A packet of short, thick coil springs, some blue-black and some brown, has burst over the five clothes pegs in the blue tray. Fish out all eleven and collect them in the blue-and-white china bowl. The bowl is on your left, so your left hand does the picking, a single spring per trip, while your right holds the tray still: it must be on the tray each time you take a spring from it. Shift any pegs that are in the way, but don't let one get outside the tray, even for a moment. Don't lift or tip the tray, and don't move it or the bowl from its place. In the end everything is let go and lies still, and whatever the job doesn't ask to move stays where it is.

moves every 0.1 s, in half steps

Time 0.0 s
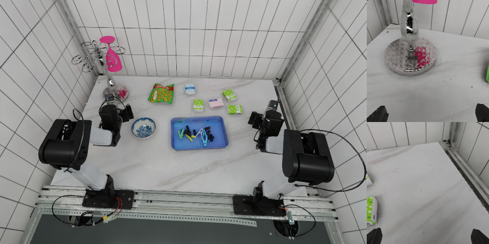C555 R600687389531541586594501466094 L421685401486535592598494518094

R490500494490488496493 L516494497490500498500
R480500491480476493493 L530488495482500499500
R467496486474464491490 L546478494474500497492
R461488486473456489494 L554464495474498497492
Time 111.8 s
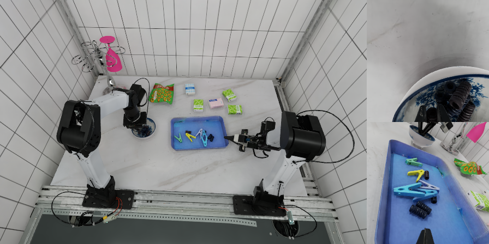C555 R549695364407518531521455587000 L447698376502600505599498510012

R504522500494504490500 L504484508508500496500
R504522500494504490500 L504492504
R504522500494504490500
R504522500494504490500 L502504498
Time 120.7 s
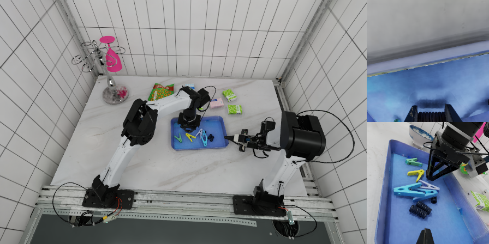C555 R549695364407518531521455587000 L508704378499600499599501484029

R504522500494504490500 L500452500
R504522500494504490500 L496466494
R504522500494504490500 L494478494
R504522500494504490500 L494488494
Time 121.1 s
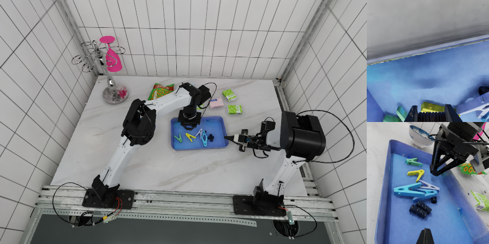C555 R549695364407518531521455587000 L508700378499600499599501484029

R504522500494504490500 L498490496
R504522500494504490500 L500490498
R504522500494504490500 L502490500
R504522500494504490500 L502490500
R504522500494504490500 L502490500
R504522500494504490500 L502490500
R504522500494504490500 L504490500
R504522500494504490500 L504490500
R504522500494504490500 L504490500
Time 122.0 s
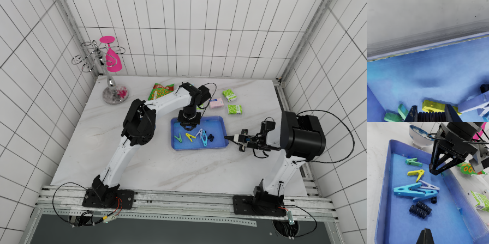C555 R549695364407518531521455587000 L507700378498600498599501484029

R504522500494504490500 L502492500
R504522500494504490500 L502492500
R504522500494504490500 L502494500
R504522500494504490500 L502494500
R504522500494504490500 L500494500
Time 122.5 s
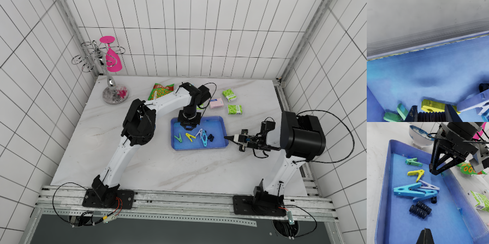C555 R549695364407518531521455587000 L508700378499600498599501484029

R504522500494504490500 L500494502
R504522500494504490500
R504522500494504490500
R504522500494504490500
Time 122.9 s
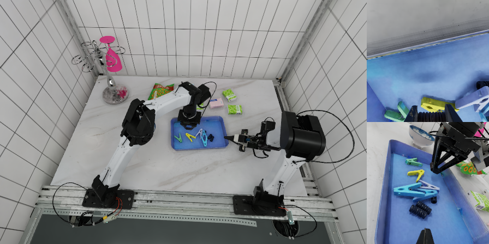C555 R549695364407518531521455587000 L508699378499600498599500484029

R504522500494504490500
R504522500494504490500
R504522500494504490500
R504522500494504490500
R504522500494504490500
R504522500494504490500
R504522500494504490500
R504522500494504490500 L484476499502506500500
R504522500494504490500 L468448500504510500500
R504522500494504490500 L442438497504514500500
R504522500494504490500 L418440498504514500500
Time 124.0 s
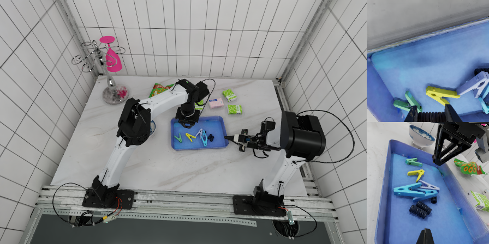C555 R549695364407518531521455587000 L504692377501600500598499479029

R504522500494504490500 L404456501504512502500
R504522500494504490500 L402476503504512502500
R504522500494504490500 L408488504504514502500
R504522500494504490500 L412492504506516502500
